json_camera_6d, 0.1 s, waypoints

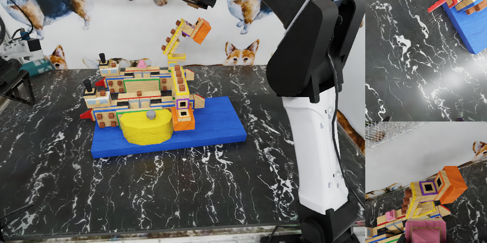R 32 -319 616, -7 -10 99, 94 33 10, 31. L -364 -54 532, 20 60 77, 90 21 -39, 50. Camera 505, 0 -74 -67
{"right": {"position": [0.032, -0.319, 0.616], "rotation": [0.336, -0.939, -0.075, 0.939, 0.328, 0.101], "gripper": 0.031}, "left": {"position": [-0.364, -0.054, 0.532], "rotation": [0.399, -0.770, 0.498, 0.895, 0.210, -0.393], "gripper": 0.050}}

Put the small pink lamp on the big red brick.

{"right": {"position": [-0.012, -0.286, 0.621], "rotation": [0.286, -0.958, -0.033, 0.954, 0.281, 0.105], "gripper": 0.000}, "left": {"position": [-0.370, -0.060, 0.534], "rotation": [0.398, -0.775, 0.490, 0.901, 0.232, -0.366], "gripper": 0.052}}
